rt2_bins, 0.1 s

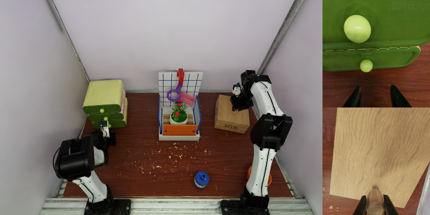R 471 -355 145, 13 0 -99, 3 -100 0, 22. L 377 367 49, 89 2 -46, 3 -100 1, 43. Camera -117 54 883, 63 2 -78, 1 -100 -1

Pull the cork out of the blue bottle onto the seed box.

0 128 128 128 128 128 128 227 129 129 127 128 129 130 133
